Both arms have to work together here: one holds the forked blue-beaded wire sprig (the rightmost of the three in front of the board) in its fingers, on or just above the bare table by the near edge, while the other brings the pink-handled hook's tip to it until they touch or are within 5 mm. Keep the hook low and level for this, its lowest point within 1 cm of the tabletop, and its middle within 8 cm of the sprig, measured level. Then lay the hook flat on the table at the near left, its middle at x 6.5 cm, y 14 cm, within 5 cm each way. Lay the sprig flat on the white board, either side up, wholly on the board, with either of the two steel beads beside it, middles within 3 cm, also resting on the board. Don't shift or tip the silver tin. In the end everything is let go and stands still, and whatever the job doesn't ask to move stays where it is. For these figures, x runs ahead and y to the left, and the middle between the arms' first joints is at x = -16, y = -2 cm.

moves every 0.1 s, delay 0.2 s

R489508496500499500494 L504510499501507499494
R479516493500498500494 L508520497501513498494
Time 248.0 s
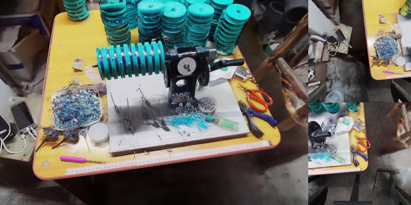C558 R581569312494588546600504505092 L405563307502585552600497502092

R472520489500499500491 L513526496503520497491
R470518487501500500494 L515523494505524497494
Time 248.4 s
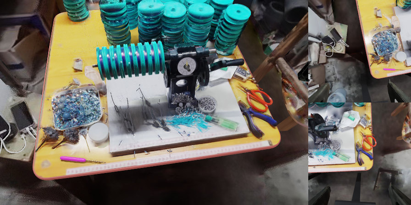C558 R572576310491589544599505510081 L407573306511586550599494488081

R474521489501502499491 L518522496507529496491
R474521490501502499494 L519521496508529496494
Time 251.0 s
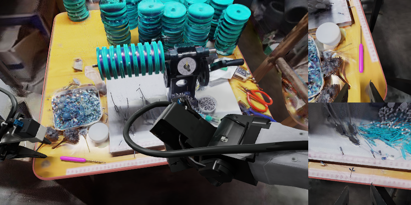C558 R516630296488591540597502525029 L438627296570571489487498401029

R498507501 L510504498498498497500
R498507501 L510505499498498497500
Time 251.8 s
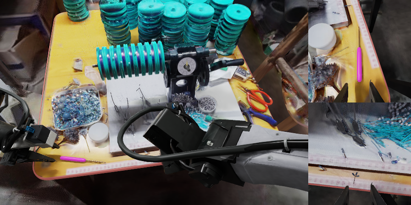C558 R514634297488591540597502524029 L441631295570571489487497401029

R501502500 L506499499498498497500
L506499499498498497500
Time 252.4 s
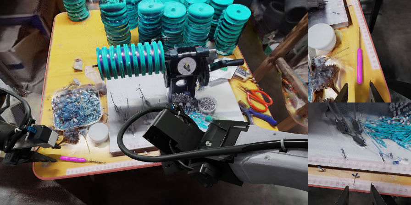C558 R514635297488591540597502524029 L442631295570571489487497401029

L505499501499499497500
L505499501500499497500
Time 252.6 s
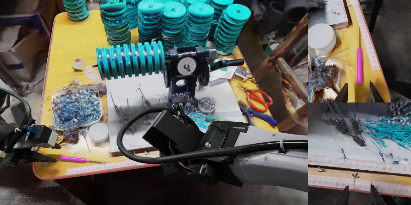C558 R514635297489591541597501524029 L442631295570571489487497401029

L505499501500499497500
L505499500499499497500
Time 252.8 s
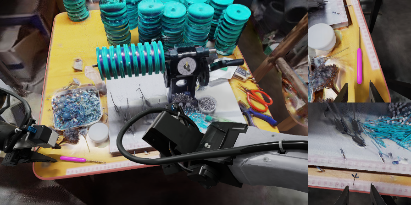C558 R514635297489590541597501524029 L442631295570571488487496401029

L505499500499499497500
L505499501499499497500
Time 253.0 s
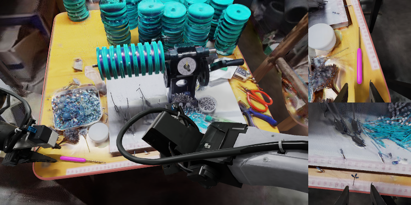C558 R514635297489590541597500524029 L442631295570571488487496401029

L505499501500499497500
L505499501500499497500
L505499500499499497500
L505499500499499497500
L505499501499499497500
L505499501500499497500
L505499501500499497500
L505499500499499497500
L505498500499499497500
L505499500499499497500
L505499501500499497500
R498503500 L509504500500499497500
R496506500500499500500 L513507498499499497500
R496507500 L514507496498499497500
R497507500 L513506496497498496500
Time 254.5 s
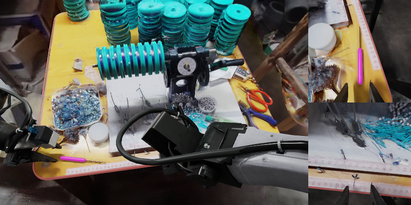C558 R513636297489590542597501524029 L443633295569571489486498401029

R498505500 L512506497497498496500
R498505500 L512506496497498496500
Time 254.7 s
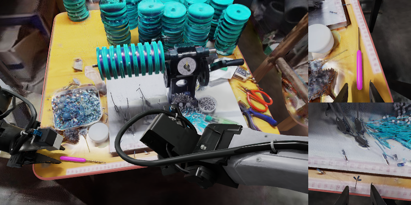C558 R513637297489590541597501524029 L444634295569571489486498401029

R498503500 L511504496497498497500
R499504500 L511503497497498497500
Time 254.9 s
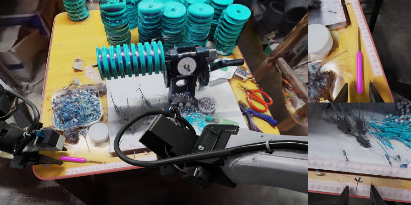C558 R513638297489590541597501525029 L445635295570571489486498401029

R499504501 L511503498497498497500
R500503501 L510503498497498496500
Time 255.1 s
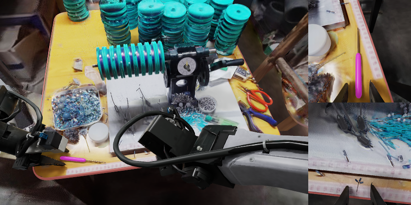C558 R512639297489590541597500525029 L446636294569571489486498401029

R500503500 L508503497497498496500
R501502500 L507501497497498497500
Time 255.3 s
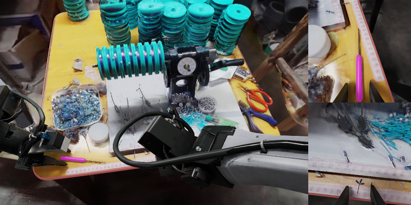C558 R512639297489590541597501525029 L447637295570571489486498401029

R501502500 L506501496497499497500
R501502500 L505502496497499498500
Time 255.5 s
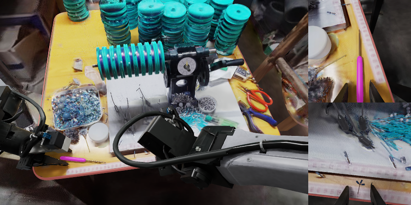C558 R512639297489590542597501525029 L447637295570570489487498401029

R501502500 L504502496498499498500
R501502500 L504502496498499498500
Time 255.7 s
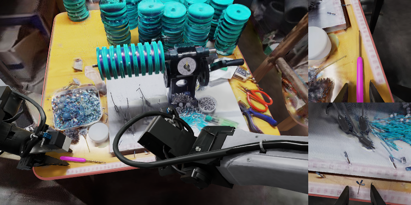C558 R512639297489590542597501525029 L447637295570570489487498401029

R501502500 L504502496498499498500
R501502500 L504502496497499498500
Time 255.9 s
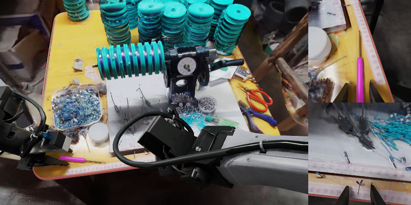C558 R512639297489590542597501525029 L447637295571570489487498401029

R501502500 L504502496497499499500
R501502500 L503502496
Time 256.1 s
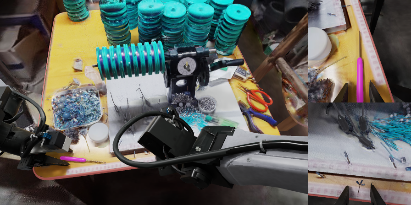C558 R512639298489590542597501525029 L448637295571570489487498401029

R501502499 L503502496497499499500
R501502499 L503502496
R501502499 L503502497
R501502499 L503502497
R501502499 L503502497
R501502499 L503502497
R501502499 L503502497
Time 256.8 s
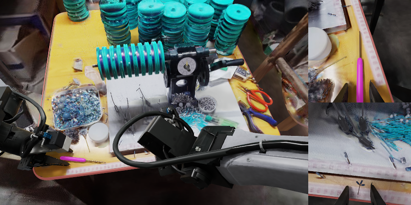C558 R512639298489590542597501525029 L448637295571570489488497401029

R501502499 L503502497
R501502499 L503502497
R501502499 L502502497
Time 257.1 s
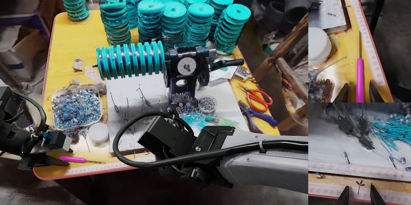C558 R512639298489590542597501525029 L448637295571569489488497401029

R501502499 L502502497
R501502499 L501502497
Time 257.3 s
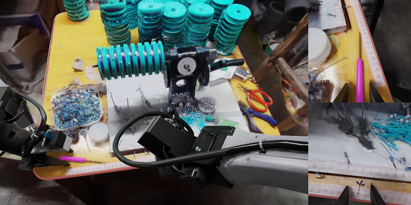C558 R512639298489590542597501525029 L448637295571569489488497401029

R501502499 L501502497
R501502499 L501502497
R501502499 L501502497
R501502499 L501502497
R501502499 L501502498
R501502499 L501502498
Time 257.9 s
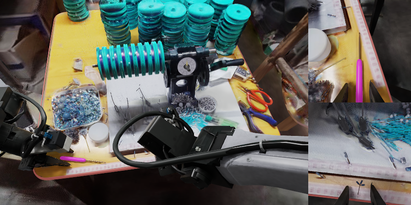C558 R512639298489590542597501525029 L448636294572569489488497401029

R501502499 L500502498
R501502499 L500502499
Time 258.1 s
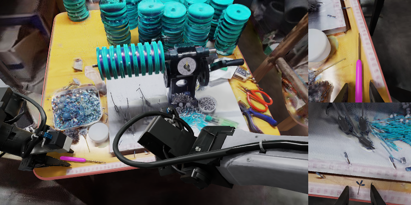C558 R512639298489590542597501525029 L448636294572568489488496401029

R501502499 L500502499
R501502499499499500495 L500503499500500501495
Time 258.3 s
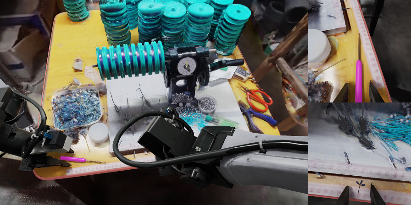C558 R512639298489590542597501525029 L448636294572568489488496401029

R501502499499499500495 L500503499500500501495
R501502499499499500492 L499503498499500501492
R501502498498499500492 L499503497498501501492
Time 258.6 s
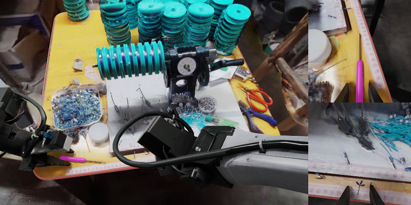C558 R512639298489590542597501525024 L449636295573568490488497401024

R502502498498499500492 L499503498499501501492
R502502497498499500492 L498503499500501502492
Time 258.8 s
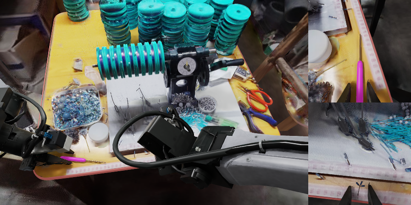C558 R512639298489590543597501525018 L449636295573568490488497401018

R501502497498499500493 L497504499500501502494
R501502497498499500495 L497504499500501503495
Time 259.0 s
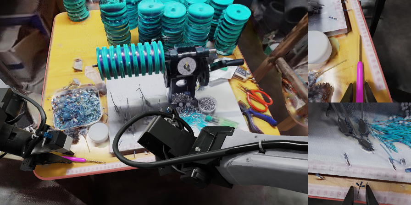C558 R512639298489590543597501524012 L449636294573567489489497401011

R501502497498499500495 L497503499500501503495
R501502497498499500495 L497504498500501503495
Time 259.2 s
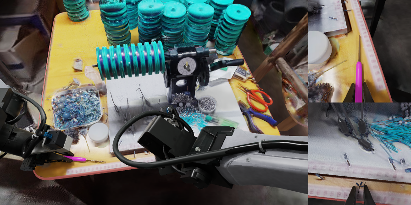C558 R512639298489590543597501524009 L449636295573567490489497401009

R502502497498499500495 L497504499500501503495
R494487502500499504506 L495495497500501503506
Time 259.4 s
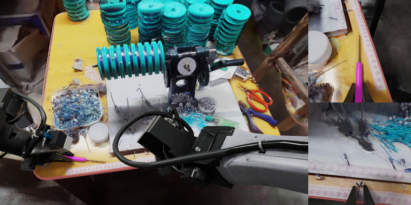C558 R512639298489590543597501524009 L449636295573567490489497401009

R487472506502499507500 L492486495
R492470506503495508500 L493472492
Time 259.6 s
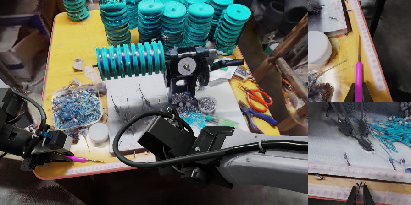C558 R512639298489590543597501524009 L449636294573567489489496401009

R497468506504492508500 L495459495506501502500
R498471505504491507500 L496461504509501500500
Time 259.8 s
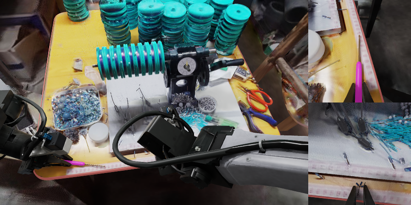C558 R512638298488590542597501525009 L449635289572567483488488401009

R505481504503490504500 L510468506510497500500
R509488502502489503500 L523474504509494500500
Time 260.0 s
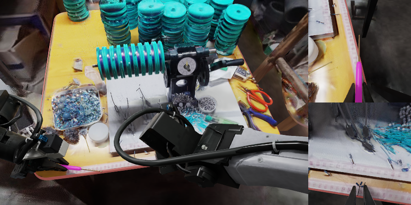C558 R511634299483588543596504529009 L448629287571568483487489401009

R510489501502489502500 L528475498506492500500
R510490500502488502500 L534483495500489498500
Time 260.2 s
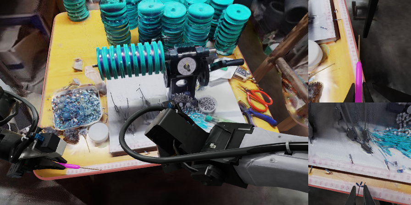C558 R513634299482589543594504533009 L451626288571570488488495401009

R511493499502488501500 L538491499498486498500
R512495498501488501500 L538494498496486498500
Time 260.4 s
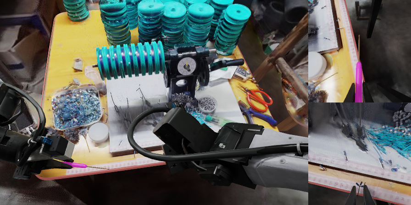C558 R515634298480589542593504537009 L456624287571570492490499401009

R508497498500491501500 L537497499494484498500
R504498498500494501500 L537500502494482499500
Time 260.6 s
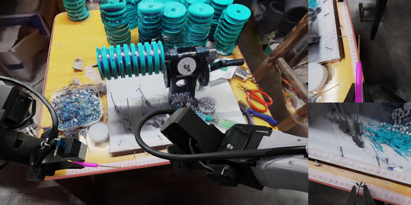C558 R518635298480589540591502541009 L464625287572570496493501400009

R501498498500496501500 L529501503494484500500
R502500498500497500500 L527502505494482500500
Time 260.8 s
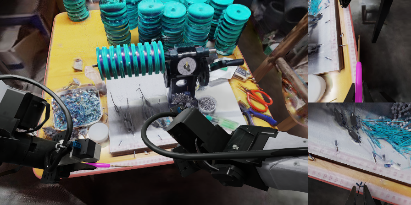C558 R520636297479590538590502544009 L471626287572569499498501400009

R503502498499498500500 L526503509496482500500
R502502498 L519504506496485501500
